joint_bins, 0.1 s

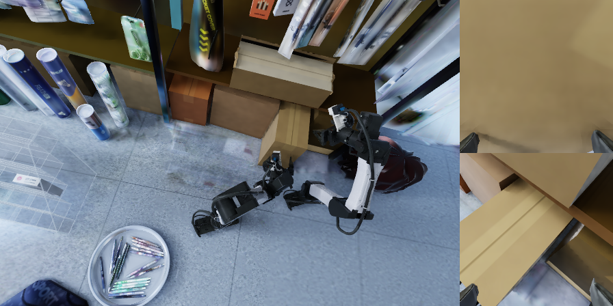R joints -19 58 98 -86 -20 -25, 200 -237 396, 74 11 -66, 21 -97 8, 91. L joints -79 85 30 36 -41 -40, 182 -117 166, 78 -57 -24, -43 -78 45, 92. Camera -118 380 1186, 34 -24 -91, -29 -95 15

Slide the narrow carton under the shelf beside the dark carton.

128 128 128 128 128 128 255 134 138 135 135 131 132 255
